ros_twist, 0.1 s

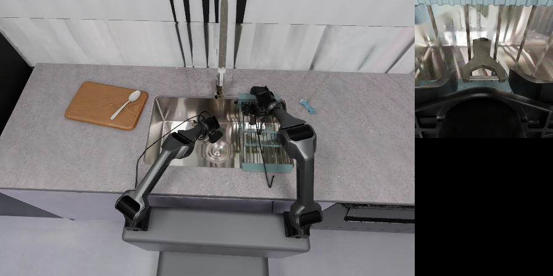R 501 -172 181, 35 9 -93, -4 100 8, 71. L 507 105 17, 41 32 -85, 73 -68 9, 19. Camera -193 18 1177, 48 3 -87, 4 -100 -1

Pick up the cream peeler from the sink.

right_twist: {linear: {x: -0.009, y: 0.001, z: 0.125}, angular: {x: 0.00, y: 0.00, z: 0.00}}
right_gripper: {position: 0.071}
left_twist: {linear: {x: -0.035, y: -0.024, z: 0.128}, angular: {x: -0.04, y: 0.03, z: -0.01}}
left_gripper: {position: 0.000}
